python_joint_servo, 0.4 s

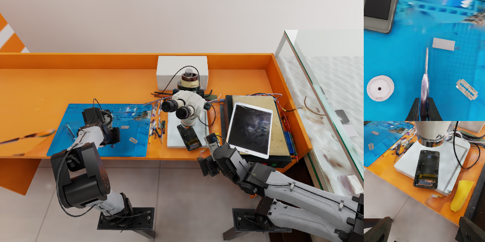R joints 54 54 30 -18 19 15, 211 -59 130, 67 38 -64, 50 -86 1, 89. L joints 21 88 49 -26 7 11, 328 362 58, 45 3 -89, 13 -99 3, 12. Camera -121 39 841, 57 1 -82, 1 -100 -1
right.servo_j([0.947, 0.943, 0.520, -0.310, 0.324, 0.263])
right.gripper.move(0.089)
left.servo_j([0.366, 1.535, 0.858, -0.448, 0.125, 0.197])
left.gripper.move(0.012)

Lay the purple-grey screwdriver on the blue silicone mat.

right.servo_j([0.942, 0.937, 0.523, -0.310, 0.318, 0.257])
left.servo_j([0.452, 1.590, 0.832, -0.344, 0.211, 0.391])
left.gripper.move(0.000)
